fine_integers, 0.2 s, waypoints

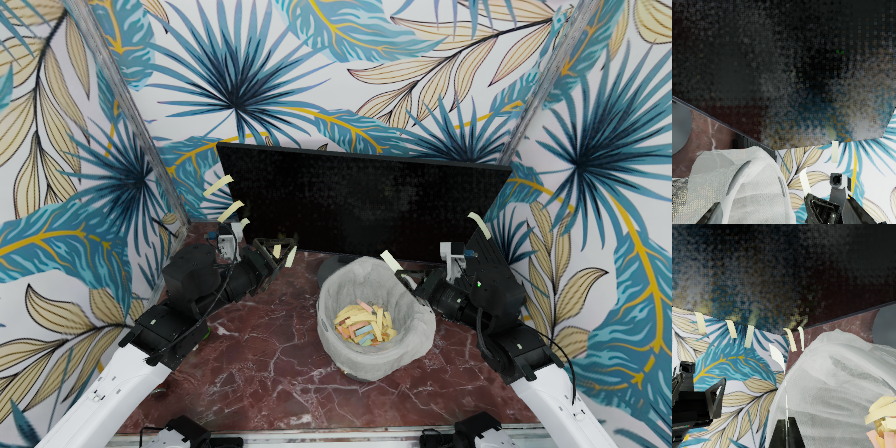R 272 -144 332, 69 68 -24, 13 -44 -89, 1. L 294 107 378, 72 -67 -18, -11 -37 92, 69. Camera -74 21 847, 69 -4 -72, -2 -100 3
27243,-14439,33233,-18647,3545,-8471,96,29352,10690,37770,17789,4230,8433,6882

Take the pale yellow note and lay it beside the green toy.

27724,-10791,36338,-17150,3731,-7317,0,29567,8705,37441,17099,4393,7441,6938
